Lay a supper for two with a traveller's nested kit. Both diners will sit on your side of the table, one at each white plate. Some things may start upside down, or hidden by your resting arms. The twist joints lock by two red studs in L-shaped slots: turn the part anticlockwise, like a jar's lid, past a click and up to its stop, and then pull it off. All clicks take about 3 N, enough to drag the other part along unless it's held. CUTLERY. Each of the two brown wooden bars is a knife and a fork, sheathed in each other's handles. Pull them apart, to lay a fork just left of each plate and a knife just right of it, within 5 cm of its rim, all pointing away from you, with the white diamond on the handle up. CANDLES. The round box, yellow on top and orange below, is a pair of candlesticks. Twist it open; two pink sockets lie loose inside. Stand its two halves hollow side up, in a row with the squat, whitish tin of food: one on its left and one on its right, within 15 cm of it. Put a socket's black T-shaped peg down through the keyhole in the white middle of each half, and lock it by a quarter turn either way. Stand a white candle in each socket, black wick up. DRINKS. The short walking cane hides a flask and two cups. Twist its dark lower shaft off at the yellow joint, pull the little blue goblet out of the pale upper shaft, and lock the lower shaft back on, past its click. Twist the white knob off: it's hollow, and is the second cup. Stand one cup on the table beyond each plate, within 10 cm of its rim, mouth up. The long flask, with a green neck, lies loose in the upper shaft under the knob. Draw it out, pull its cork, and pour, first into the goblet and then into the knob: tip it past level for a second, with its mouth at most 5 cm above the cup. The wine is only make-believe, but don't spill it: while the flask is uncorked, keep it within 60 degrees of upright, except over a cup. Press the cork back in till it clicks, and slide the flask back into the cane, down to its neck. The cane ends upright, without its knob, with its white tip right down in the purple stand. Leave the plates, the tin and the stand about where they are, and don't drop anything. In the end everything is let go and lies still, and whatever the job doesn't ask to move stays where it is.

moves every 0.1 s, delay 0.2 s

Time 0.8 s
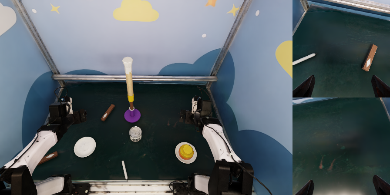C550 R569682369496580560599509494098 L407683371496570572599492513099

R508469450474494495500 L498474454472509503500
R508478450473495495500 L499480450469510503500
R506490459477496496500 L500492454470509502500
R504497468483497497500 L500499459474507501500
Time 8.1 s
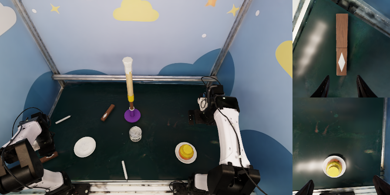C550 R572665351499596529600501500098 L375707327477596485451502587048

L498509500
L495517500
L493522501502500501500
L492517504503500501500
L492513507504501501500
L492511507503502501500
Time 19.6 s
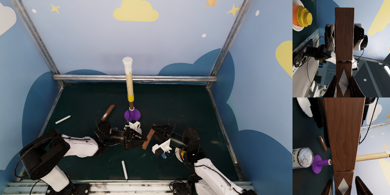C550 R512670342413511548500402522031 L506667326599498485501402521023

R500498501501500500485
R500497501501500500485
R500497501501500500492
R500497501501500500492
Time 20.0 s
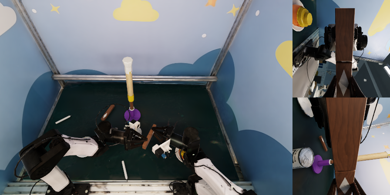C550 R512670342413511548500403522024 L506667326599498486501402521023

R500497501501500500492
R500497501
R500497501
R500498500
R500498500
hold
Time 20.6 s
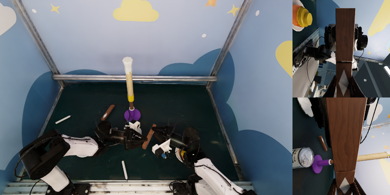C550 R512670342413512548499402522024 L506667326599498486501402521023

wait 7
R500499503 L499499498
R500500505 L499499495
R501501508 L499499492
R501501510 L498498488501500500490
R504499514 L496495483
R507498516502500501490 L493493479
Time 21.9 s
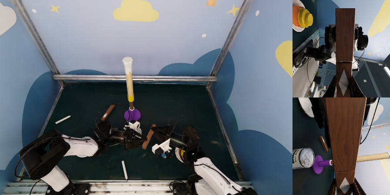C550 R512671342412512546499403523024 L506667326599499487501402521023

R512499522503501501490 L490492472501502500490
R514501524503502501490 L489493470
R512501522503501501490 L489495473
R510500517503500501490 L491497478
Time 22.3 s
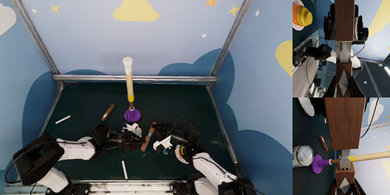C550 R514672348412512546499403524024 L504666321599498489501402520023

R505500508503498500490 L493498486
R504503504 L494497489
R503505503 L495496491
R504508505499499500490 L495496491
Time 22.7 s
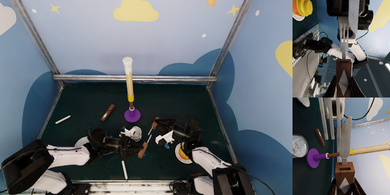C550 R517671353413510548500402521024 L502665315599499486502402521023

R504508506 L495495490
R504508506 L495495491501500499490
R505507506 L495496491
R503506503 L496497494
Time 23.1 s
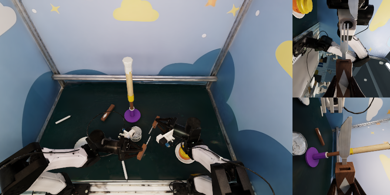C550 R518671355413510548500402521024 L501664313599499486502402521023

R502506499 L497497495
R501506498 L497496497
R501507498 L498496497
R501507498 L498497497
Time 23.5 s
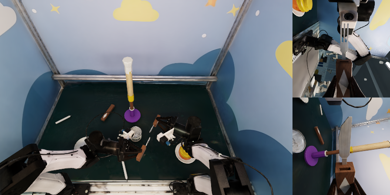C550 R518671357413510548500402520024 L500664312599499485502402521023

R501507498497499500490 L498497497
R501507498 L498497497
R501506498 L499498499
R500505498
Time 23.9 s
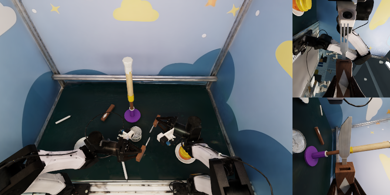C550 R518671356413510548500402520024 L500664311599499485502402521023

R500505498
R500504498
R500504498
R500504498
R500504499
R500503499
R500502499
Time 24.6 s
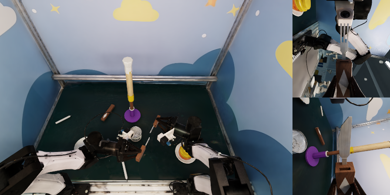C550 R519672356412510547500402521024 L500663311599498486501402520023

R500502499
hold
hold
hold
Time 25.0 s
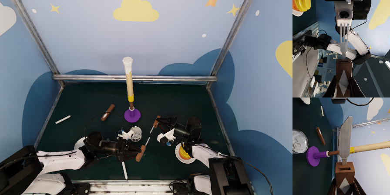C550 R519673356412510547500402522024 L500663311599498486501402520023

hold
R504499496497503500490 L494503501500500503490
R509499492494506500490 L488506502501500505490
R516501487489511501490 L480512503501500510490
R521505486485514501490 L474517503500500513490
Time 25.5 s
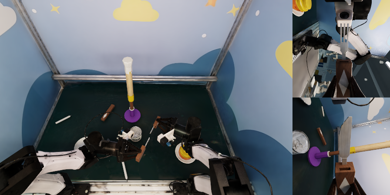C550 R519673354413512548500403524024 L499664311599500486503402520023

R524514485479517501490 L471525500498501517490
R525521485474518501490 L469533497495502521490
R525525483471518501490 L468538494492503522490
R525527482470519501490 L467537492490504523490
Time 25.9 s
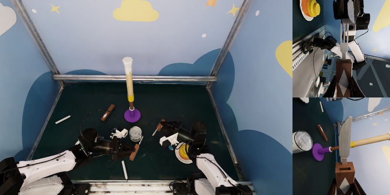C550 R525672349420516558505406533024 L490666313599511489513402518023

R526527481471519501490 L465529492492504521490
R527524481472520501490 L464521492494504519490
R529518482475521501490 L462515493498503517490
R528510483478521501490 L461513493500504516490
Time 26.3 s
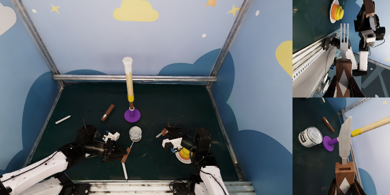C550 R532677343431529566513415551024 L480676314594531490533408523023

R528505484480522502490 L461512494503504516490
R528503485481522502490 L462510495505505515490
R528504486481522502490 L462511496505505516490
R528505486481522501490 L462513498505504516490
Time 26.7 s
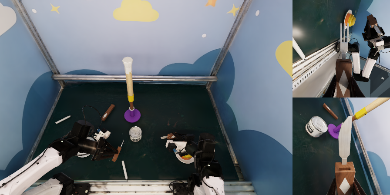C550 R540680338444542572525426563024 L469679316588546494547413518023

R527505486482522501490 L462514499506504517490
R526504487483522501490 L462514499506504517490
R526504487483522501490 L462514500506504517490
R526504488483522501490 L461513502505504517490
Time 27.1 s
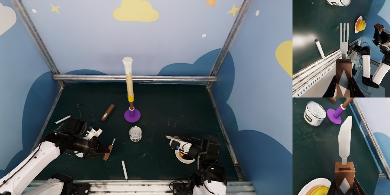C550 R547682335457554573538438568024 L459683318581559498558420512023

R527504488483522501490 L461513502505503518490
R526505488482522501490 L461513502504503518490
R526505488482522501490 L461513502504503517490
R525504487482521501490 L461513503503502517490
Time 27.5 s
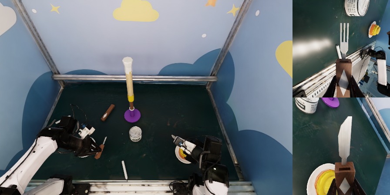C550 R555685331473567569555452569024 L446688322568573504573432504023

R526503488483522501490 L461512503503501517490
R526503488483522501490 L461511503503501517490
R525503489483521501490 L460511504503501517490
R525503489483521500490 L460512505503500517490
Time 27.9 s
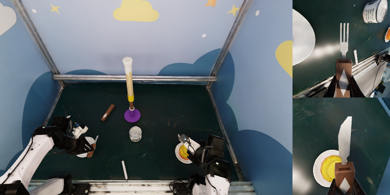C550 R562688328483578560567464565024 L435692325556582510583444500023

R525504491483521500490 L460512505503500517490
R525504492483521500490 L460512505503499517490
R525505493484521500490 L460513506503499517490
R525506495484521499490 L460515506503499517490
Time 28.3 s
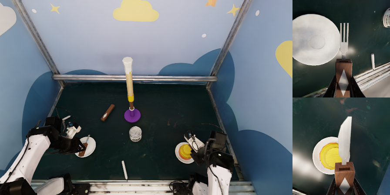C550 R568691325493588547580477556024 L423696327541590516591459498023

R524507496484521499490 L460516505502499517490
R524508498484521499490 L460517504502498517490
R523510500484521500490 L462517504502498516490
R522512501485521500490 L463517503502498515490
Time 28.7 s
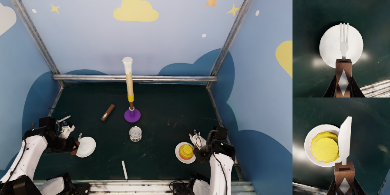C550 R575695324498595530590488542024 L411700330524595522597476497023

R521514504485521499490 L465518502502498514490
R521516507486522499490 L466520502502498513490
R521519508486521499490 L473524501501499511490
R521519509488520498490 L478526501500499508490
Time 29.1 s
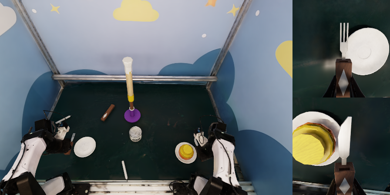C550 R579703323499600509597499526024 L401705332509596527600491499023

R518513507492515497490 L486520501500499505490
R515511505495511497490 L490515502500499503490
R512510504497508497490 L493511503
R510511502497506498490 L495511501
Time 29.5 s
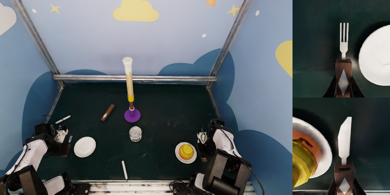C550 R584711324498600495600502507024 L395712332500596527600500498023

R508511500497505498490 L497511498
R507510498497504498490 L498510497
R505508496496503499490 L498508497
R502509493495502500490 L499508496498497499490
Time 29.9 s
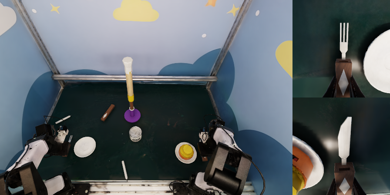C550 R587714326500600495600501502024 L394715333499596529600501498023

R500509491495501500490 L500509495498497499490
R499510490495501500490 L500510493497497499490
R499509490495501500490 L501509493497497498490
R500506492496500500490 L501507495497498498490
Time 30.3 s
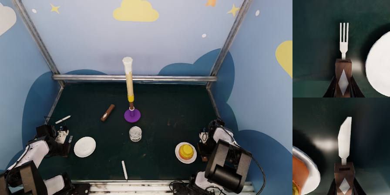C550 R587716326499600494600501501024 L394717332499596529600502498023

R500504493496500500490 L500505496497498498490
R500502493496500500490 L500504496497498498490
R500502492496500500490 L501504495497498498490
R500502492496500500490 L500503496498498498490
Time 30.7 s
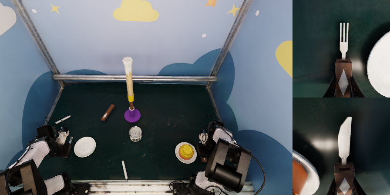C550 R587717326499600493600501501024 L394718332499596528600502498023

R500502492496500500490 L500502496498498498490
R499501493496500500490 L501502496498498499490
R499501494497500501490 L502501497
R498500495 L502501498
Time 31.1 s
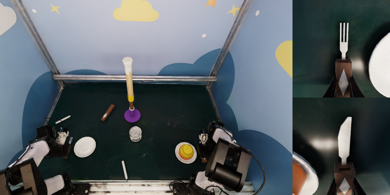C550 R587718325500600492600500500024 L393718332499596527600501499023

R499500496 L501501498
R499500497 L501500498
hold
hold
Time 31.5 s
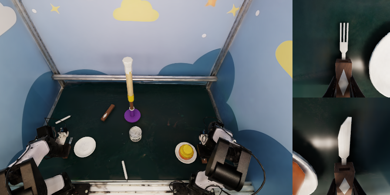C550 R587718324499600490600501500024 L394718331499596526600501499023

hold
hold
hold
R500500501500500500523 L500499501501500500523
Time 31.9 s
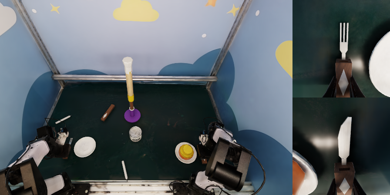C550 R587718324499599490600501500024 L394718331500597526600500500023

R500500501500500500523 L500499501501500500523
R500500501500500500517 L500499501501500500516
hold
hold
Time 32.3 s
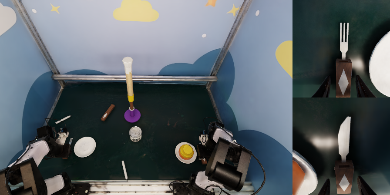C550 R587718324499599490600501500045 L394718331499597526600501500045

hold
R500497501 L500495501
R500494501 L500490501
R499489500 L500476499499500500500
R500485500500500500500 L500463498
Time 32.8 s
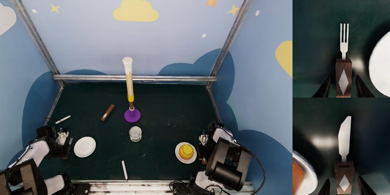C550 R586718323498599489600502500045 L394718331499597526600501500045

R501485502 L500467499
R501481503501500499500 L507473507497502500500
R500479501 L515480514493504500500
R499477500500500500500 L517479523493504501500
